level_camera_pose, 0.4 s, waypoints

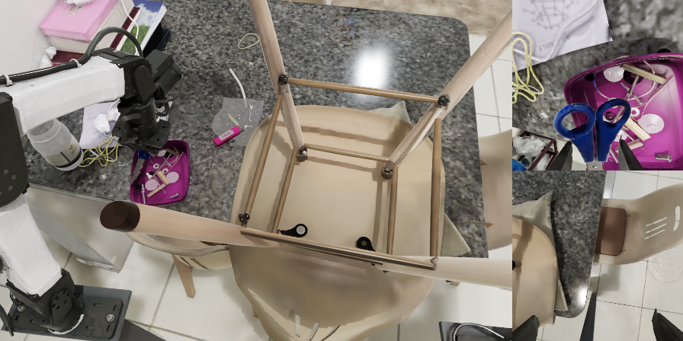R 471 392 320, 3 87 50, 100 1 -9, 92. L -277 628 462, -24 96 11, 95 26 -19, 36. Camera 707, -4 84 54, 100 5 0
R618598330503587550600501491092 L431657365476596511595526481036

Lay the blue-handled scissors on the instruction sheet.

L431655366476596513595526481030
